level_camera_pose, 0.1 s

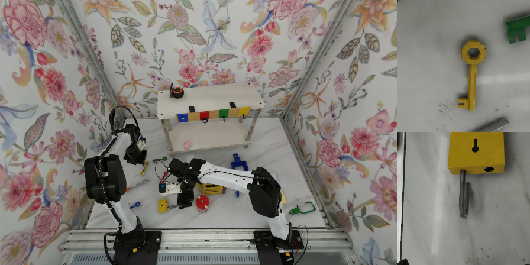R -90 790 263, -31 93 -18, -9 16 98, 79. L -326 800 449, -3 100 0, 99 3 -12, 39. Camera 878, -1 77 64, 100 1 0
R478698316469593482491516598079 L419700362497600500599503488039

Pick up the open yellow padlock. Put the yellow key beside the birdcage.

R464698314462592495485499599080 L420701364500600500599500486040
